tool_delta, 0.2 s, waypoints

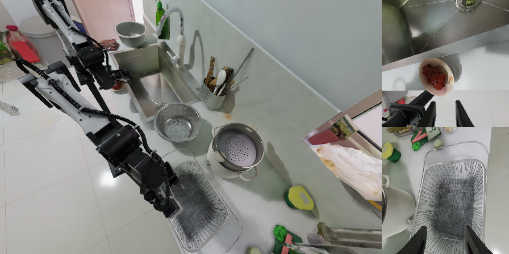R 8 511 68, 61 73 -31, -71 33 -63, 48. L -348 618 629, 7 89 45, 22 43 -88, 25. Camera 953, 10 85 52, 99 -11 0

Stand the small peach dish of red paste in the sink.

R501439522497480478504 L485522504521494507499
